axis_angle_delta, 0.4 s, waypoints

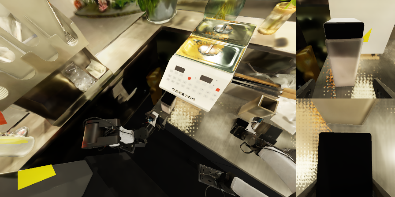R 296 -409 24, 48 -16 -86, -32 -95 0, 76. L 244 85 121, 94 -32 -10, -32 -95 -1, 94. Camera 62 4 734, 39 28 -88, 31 -94 -16

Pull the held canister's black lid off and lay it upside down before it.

right position: -0.5 0.2 -0.5; rotation: 0.37 0.93 -0.02 1.4; gripper: 9.5
left position: 1.6 -0.5 0.0; rotation: -0.61 -0.31 0.73 0.5; gripper: 9.5
